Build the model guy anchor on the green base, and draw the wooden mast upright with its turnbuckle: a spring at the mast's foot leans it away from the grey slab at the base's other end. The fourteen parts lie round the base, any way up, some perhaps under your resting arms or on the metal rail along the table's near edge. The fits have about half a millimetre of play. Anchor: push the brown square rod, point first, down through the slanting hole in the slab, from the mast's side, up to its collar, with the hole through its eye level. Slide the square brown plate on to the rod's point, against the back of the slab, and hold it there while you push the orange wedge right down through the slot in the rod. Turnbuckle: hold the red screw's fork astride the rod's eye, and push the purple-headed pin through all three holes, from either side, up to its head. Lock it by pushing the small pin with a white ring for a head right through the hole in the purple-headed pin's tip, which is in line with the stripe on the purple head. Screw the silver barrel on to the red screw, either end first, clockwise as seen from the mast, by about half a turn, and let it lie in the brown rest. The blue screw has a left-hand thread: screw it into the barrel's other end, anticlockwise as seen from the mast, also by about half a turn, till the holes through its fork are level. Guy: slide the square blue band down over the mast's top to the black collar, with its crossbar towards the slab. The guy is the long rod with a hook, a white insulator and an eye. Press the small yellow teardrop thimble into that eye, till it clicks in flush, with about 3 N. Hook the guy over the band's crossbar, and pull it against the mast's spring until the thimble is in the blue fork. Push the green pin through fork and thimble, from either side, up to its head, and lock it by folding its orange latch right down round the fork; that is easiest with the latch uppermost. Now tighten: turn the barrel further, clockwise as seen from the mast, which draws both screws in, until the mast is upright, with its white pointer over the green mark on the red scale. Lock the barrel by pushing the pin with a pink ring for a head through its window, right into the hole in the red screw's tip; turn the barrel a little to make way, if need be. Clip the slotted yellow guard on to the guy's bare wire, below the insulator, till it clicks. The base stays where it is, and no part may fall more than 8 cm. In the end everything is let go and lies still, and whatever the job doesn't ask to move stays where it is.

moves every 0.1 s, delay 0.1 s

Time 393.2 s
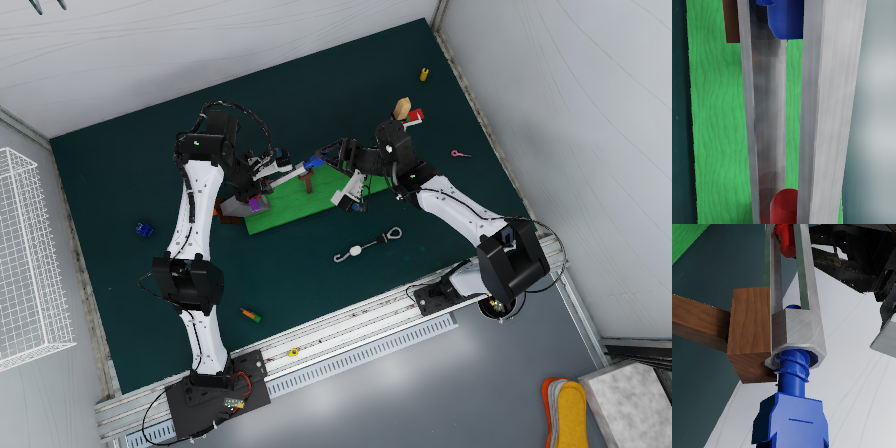C576 R488727345411538525460409496062 L457740334545589504530489405028

R503485495494511498500
R505480500492514497500
R500479502490516496500
R496480504488518495500
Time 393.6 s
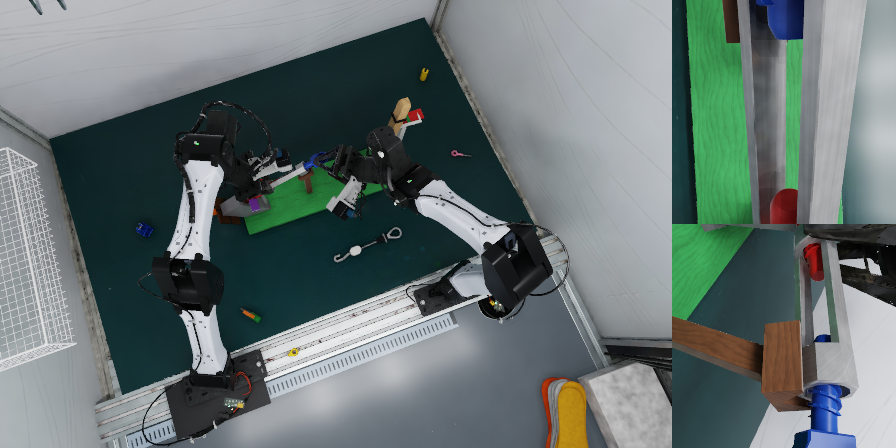C576 R488730341417549527452413510062 L457740334545589504530489405028

R495483507490516496500
R496487509492514498500
R497494511494512498500
R496495510495510499500
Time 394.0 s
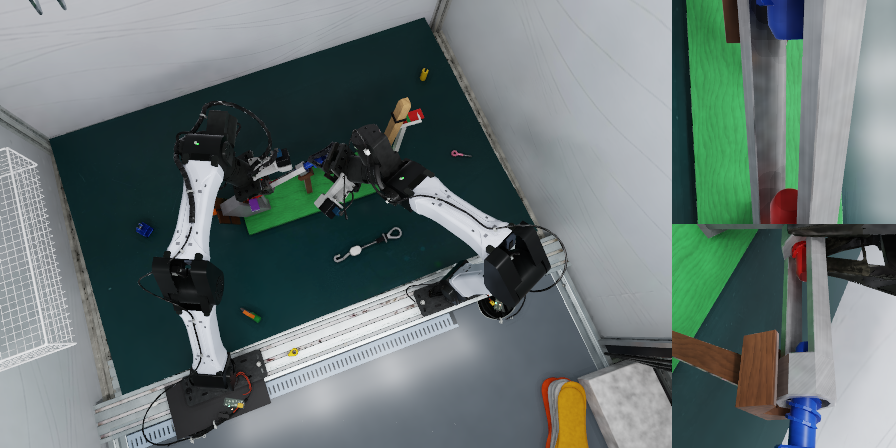C576 R486729341425559530447419526062 L457740334545589504530489405028

R494490509497508501500
R492485510499508502500
R494483509501506503500
R495482509502505504500
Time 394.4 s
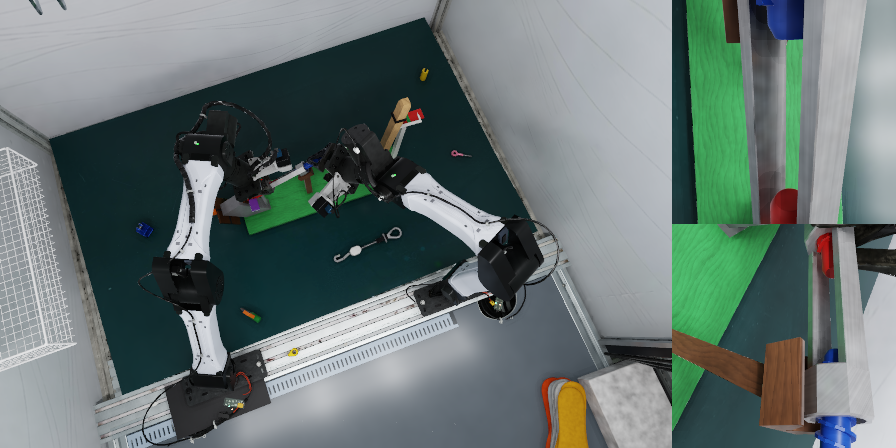C576 R485732341430565530445425535062 L457740334545589504530489405028

R497481509503503505500
R497480509504503506500
R496480509505502506500
R496480509505502506500
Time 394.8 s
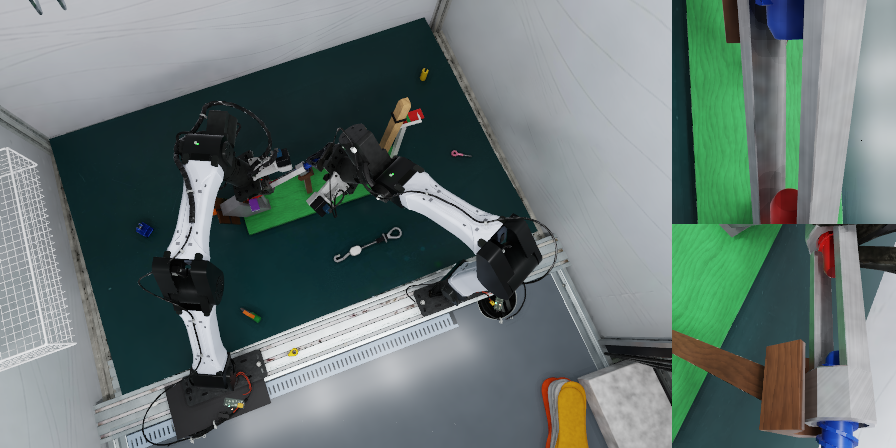C576 R485732341431566530444426537062 L457740334545589504530489405028

R496480508505502506500
R496480509505502506500
R496480509505502506500
R496480509505502506500
R496480509505502506500
R496480509505502506500
R496481508505502506500
R497482507504502505500
R498485505504501504500
R499488504503501503500
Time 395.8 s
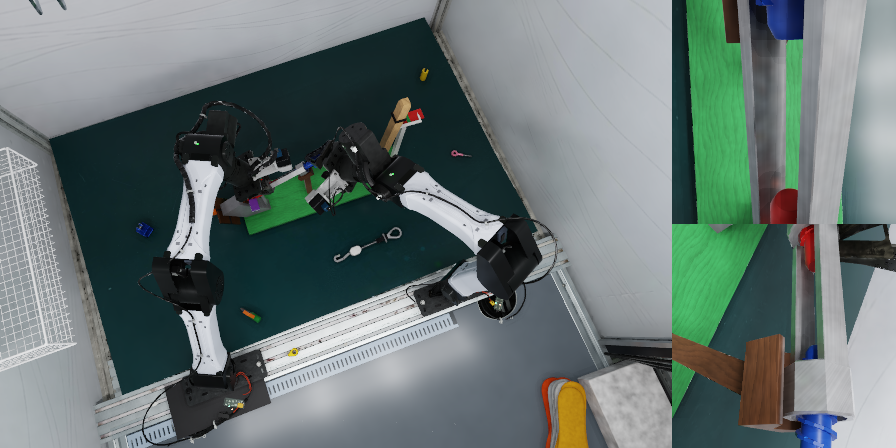C576 R484730342430564532446424537062 L457740334545589504530489405028

R499489503503500503500
R499489503503500503500
R499489503503500503500
R499489502503500503500
R499489502503500503500
R499490502502500503500
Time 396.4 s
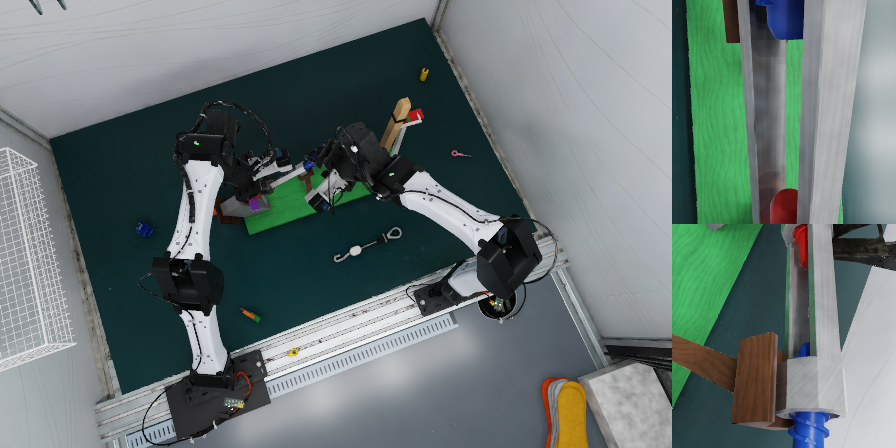C576 R484730343430564532447424536062 L457740334545589504530489405028

R499491501502500502500
R499491501502500502500
R499491501502500502500
R500492501
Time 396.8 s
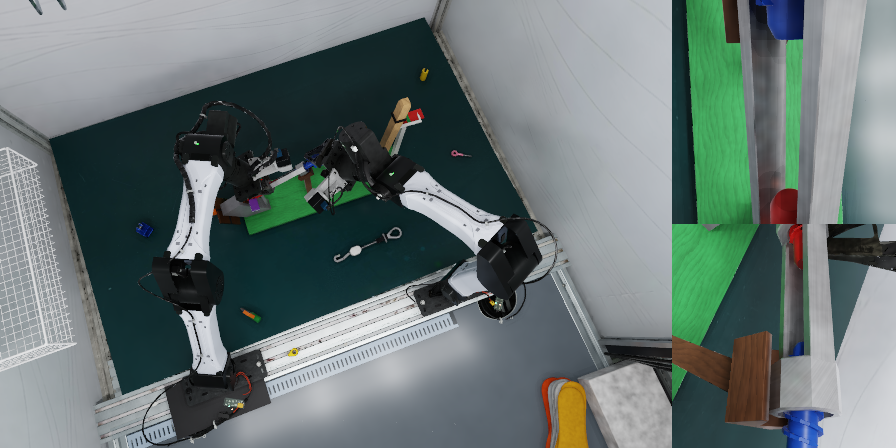C576 R483729343430563532447423536062 L457740334545589504530489405028

R500492501
R500493501
R500493501
R502493504502501502500
R504494506502502502500
R504494507502502502500
R504494505502502502500
R503495504502502502500
R503495503
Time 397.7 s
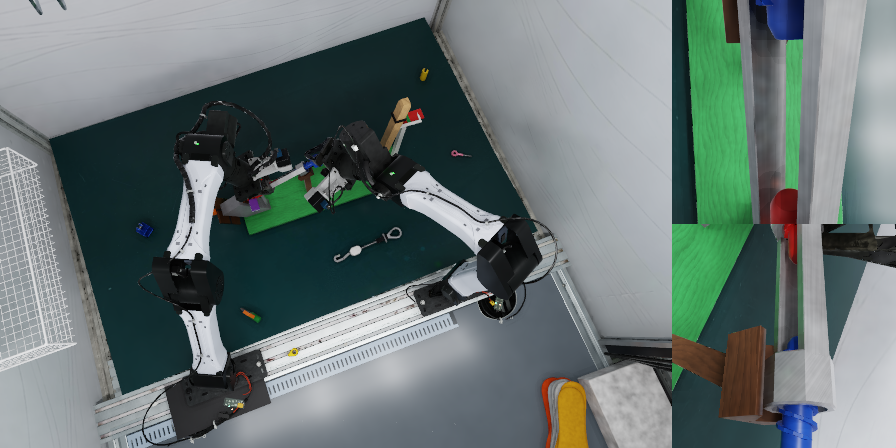C576 R484729344430563533448423536062 L457740334545589504530489405028

R503496502
R503496502
R503497502
R503497501
R503497501
R503497501
R503497501
R503497501
R503497501
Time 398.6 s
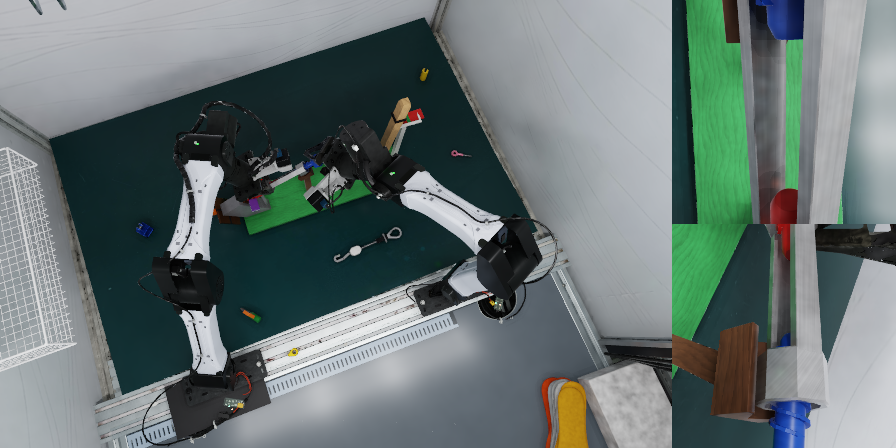C576 R483728344429562534449422536062 L457740334545589504530489405028

R503498501
R503500500
R502501499
R502502499
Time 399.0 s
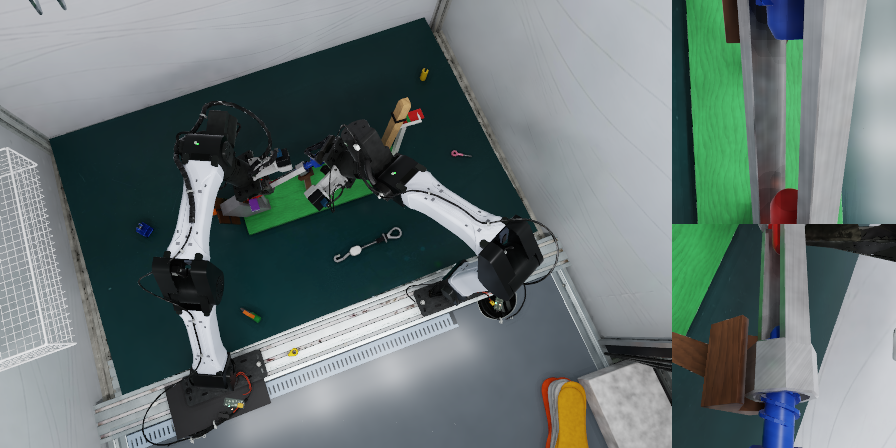C576 R484727345429561535450421535062 L457740334545589504530489405028

R502502499
R502502499
R502502499
R502502499
R502501499
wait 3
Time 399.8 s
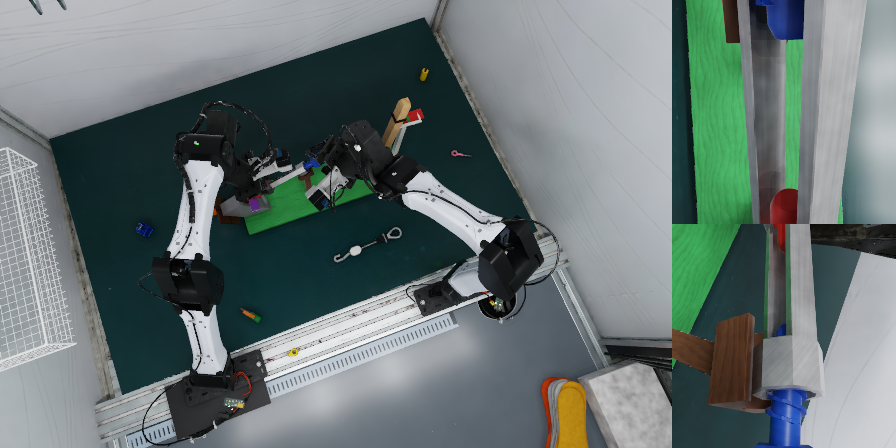C576 R484728345429561535450421535062 L457740334545589504530489405028

R500501499500500500460
R500501499500500500460
R500500499500500500460
R500500500500500500474
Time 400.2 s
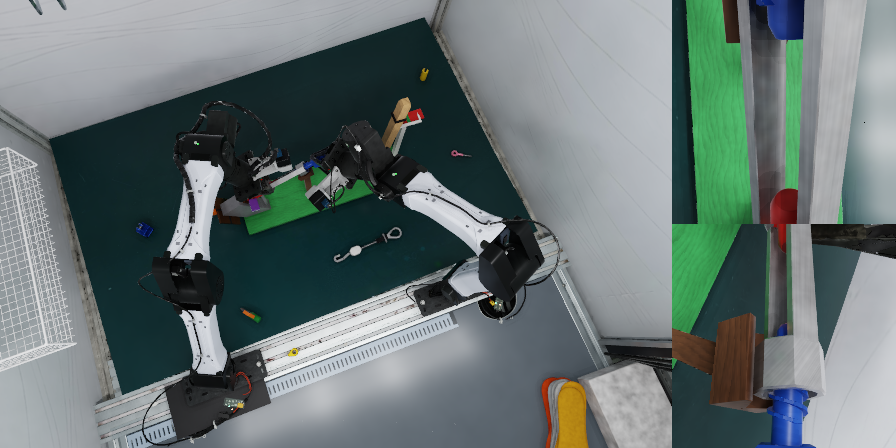C576 R484728344429561535450421535026 L457740334545589504530489405028

R500500500500499500475
R500500500500499500476
R500500499500499500476
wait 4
R498500498507497502490
R497499497515495504490
R497498497521494506490
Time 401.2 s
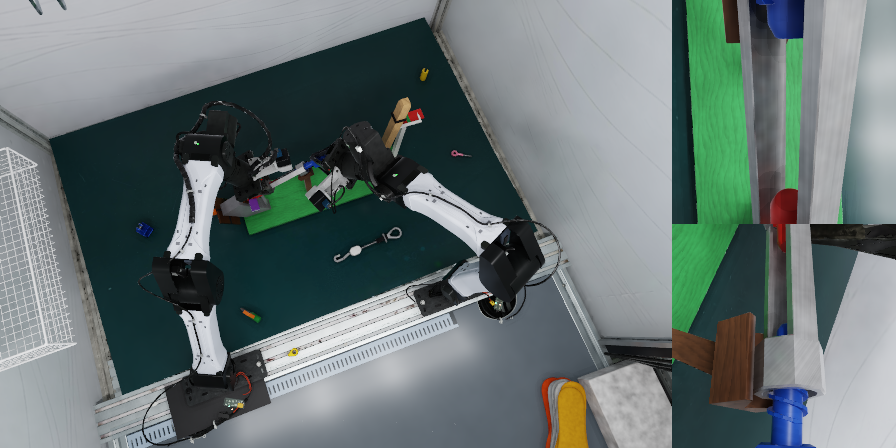C576 R484728344428559537451419533026 L457740334545589504530489405028

R497497498524493505490
R497497499526492505490
R496497498526492504490
R496497499519494502490
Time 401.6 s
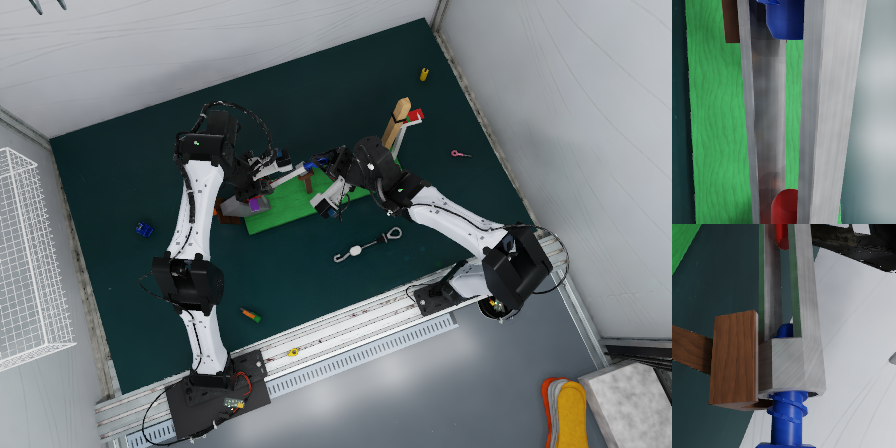C576 R484728344421544544457411512026 L457740334545589504531489405028

R496497499512496500490
R497498500507498499490
R497499499504499500490
R498499500503499500537
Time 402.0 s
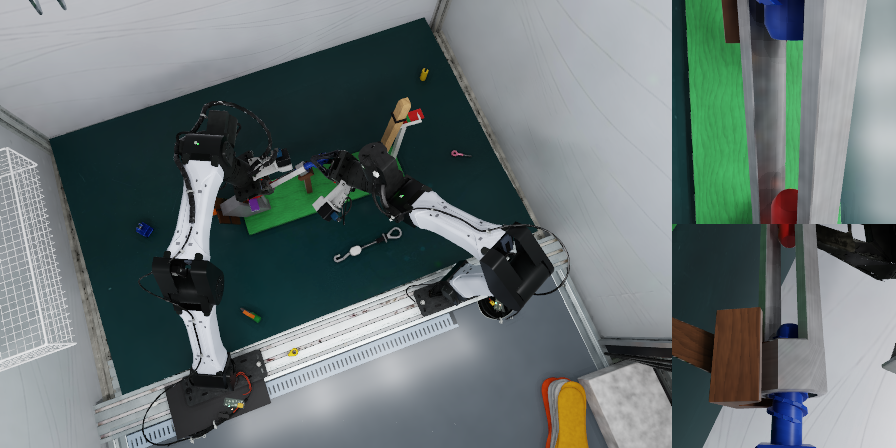C576 R484727344419538545457410500026 L457740334545589504531489405028

R498499500503499500537
R498499499502499500529
R497499499
R497499499
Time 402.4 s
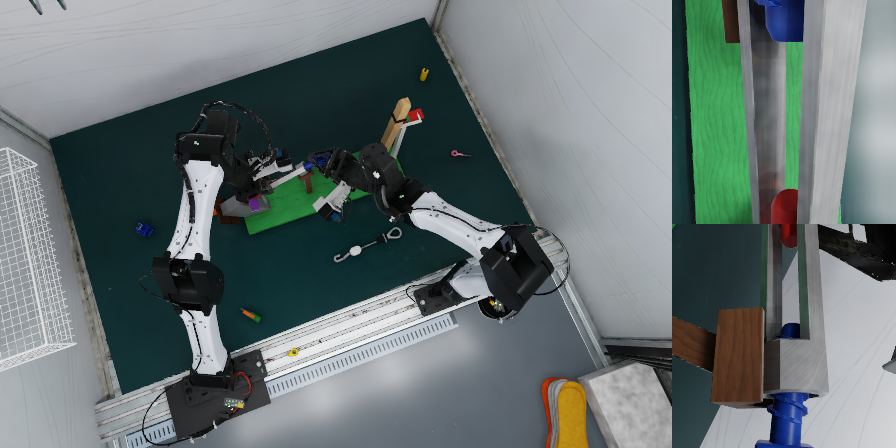C576 R484727344419538546457410499061 L457740334545589504531489405028

R496498498
R496498498
R502496495
R507494493
R509493491
R507496493
R506501495
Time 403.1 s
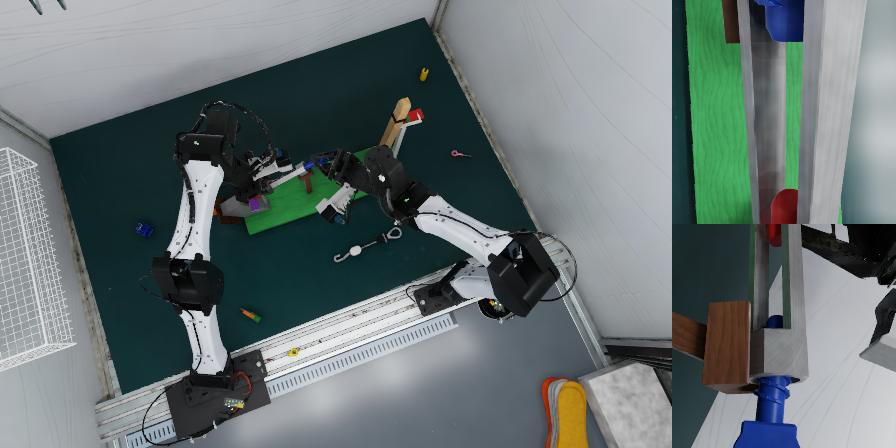C576 R486724342418535546459409497061 L457740334545589504530489405028

R506505495499499497500
R507505494499499497500
R507503493499499497500
R507502493
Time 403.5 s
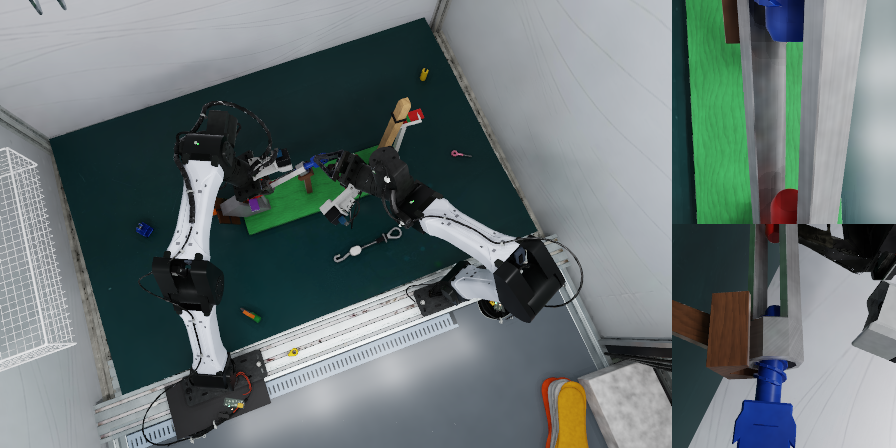C576 R488723341419535547459409497061 L457740334545589504530489405028

R506503494
R504505496
R501507497499499498500
R500507498
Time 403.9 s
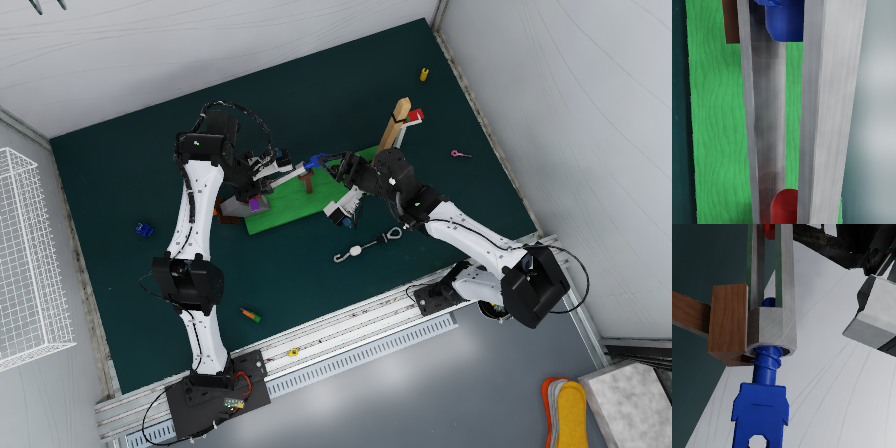C576 R490722340419535547459409497061 L457740334545589504530489405028

R499507498
R499504498
R499504499
R499504499
R499503499
R499503499
R498503499
R498503499
R499503499
R498503498
R498503499
R498503499
R498503499
R499503499
R499503499
R498503499
R499503499
R499503499
R499503499
R499503499
R499503499
R499503499
R499503499
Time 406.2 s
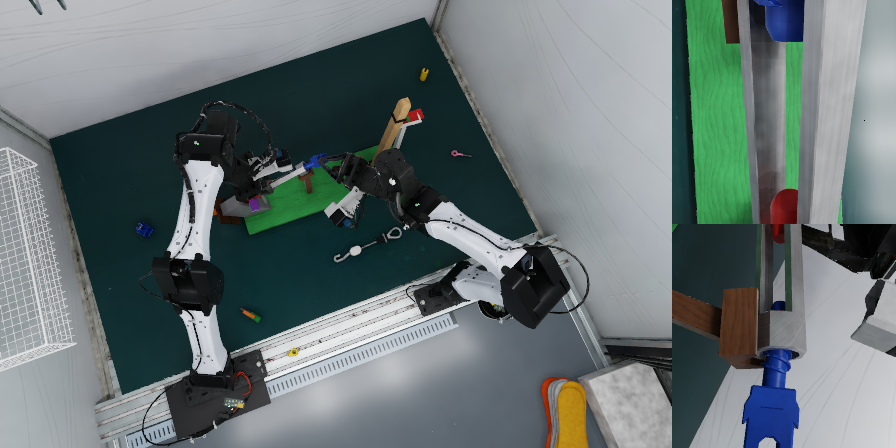C576 R491723340419536546458409497061 L457740334545589504530489405028

R499503499
R499503499
R499503499
R500502500 L500500500500500500537
R500502500 L500500500500500500537
R500502501 L500500500500500500530
hold
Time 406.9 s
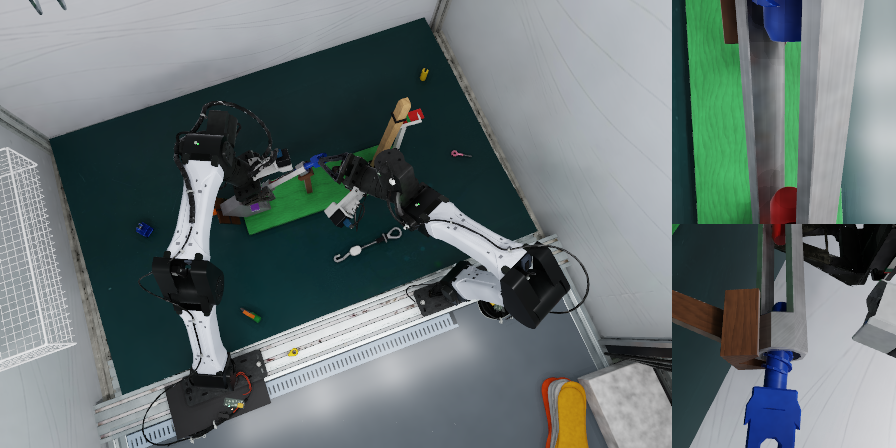C576 R491723340419536546458409496061 L457740334545589504530490405063

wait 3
L495489500
L489479499
L482476501500496501476
L477480501498492502476
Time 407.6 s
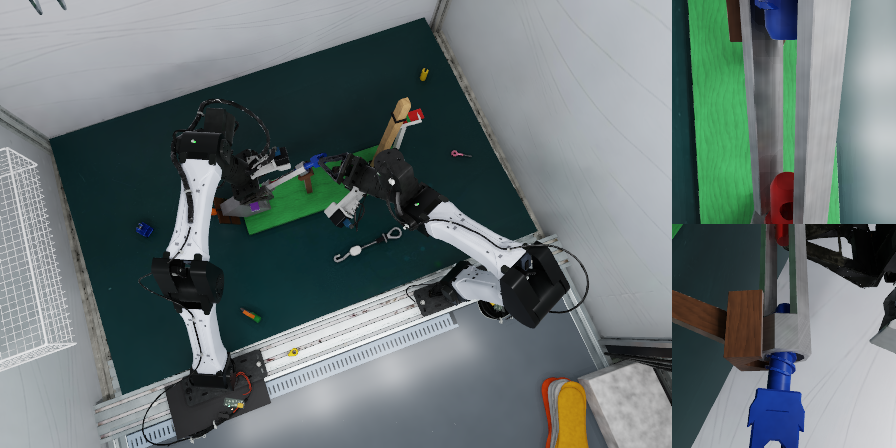C576 R491724340419536546458409497061 L455736334545589505530490405058

L473493500495485504487
L470503502493480506500
L468509503493476506500
L467509503494474507500
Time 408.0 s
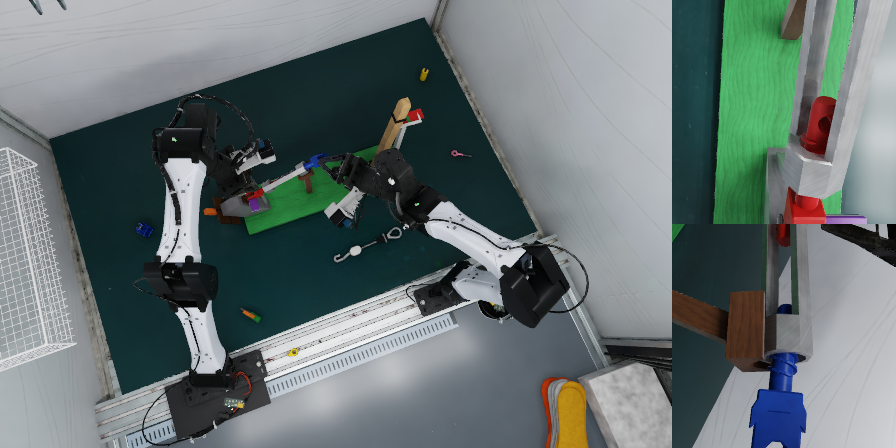C576 R491724340419537546458410497061 L447734334541591507543487410040

L465506505497472507500
L465497508500471508500
L465490508503471508500
L465487508505471508500
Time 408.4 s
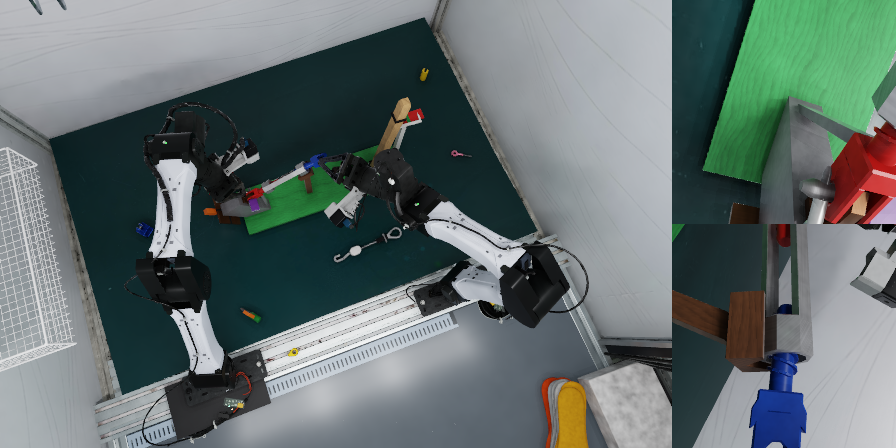C576 R491724340419537546457410497061 L437742334533594505565481426040

L465488506504471508500
L463491507504471508500
L463492507505470508500
L464493505504470508500
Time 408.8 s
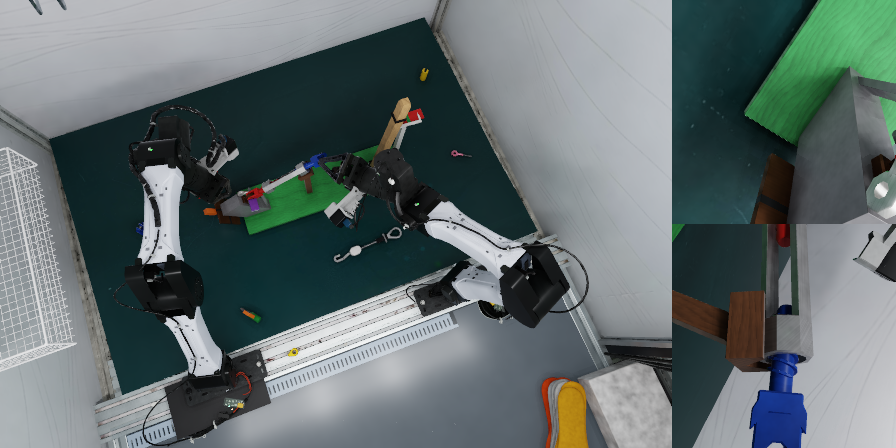C576 R491724340419537546457410497061 L427744333525596510583484447040

L465490504505470508500
L464488504506471508500
L464489502507470508500
L463489502507470508500
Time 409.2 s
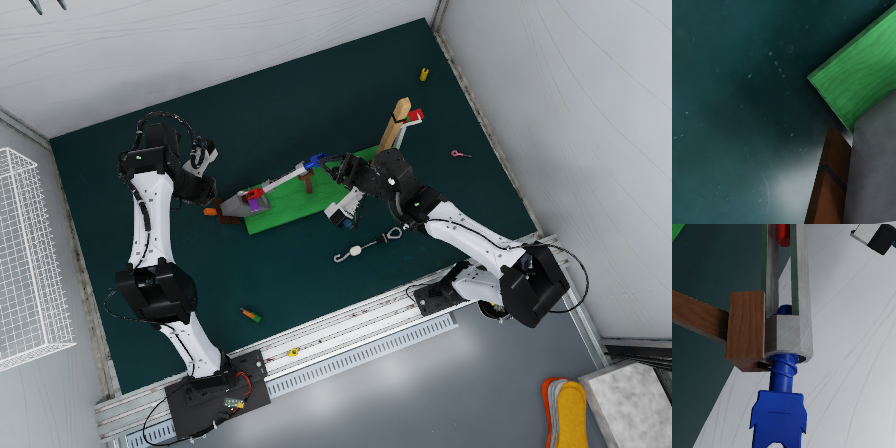C576 R491724340419537546457410497061 L417747331516598512595488472040

L464489501507470508500
L464488502508470508500
L464489500508470508500
L464488499508470508500
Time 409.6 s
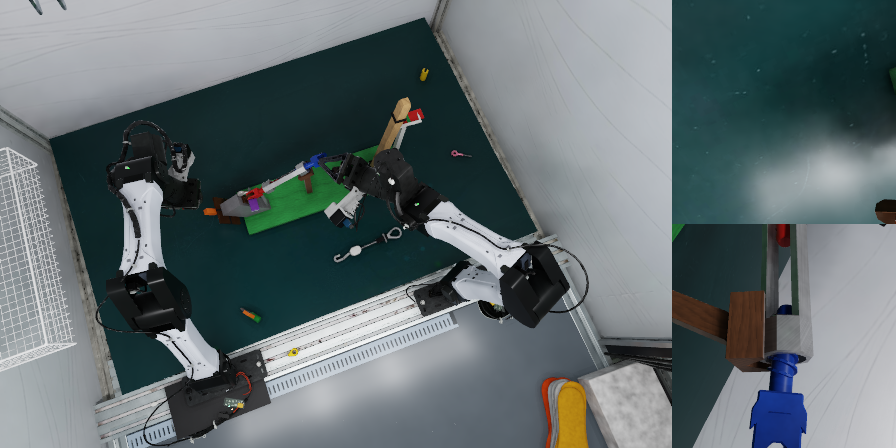C576 R491724340419537546457410497061 L407749328507599514600493499040

L464488499509470508500
L464488498509470508500
L464488496509470509500
L464487496510469509500
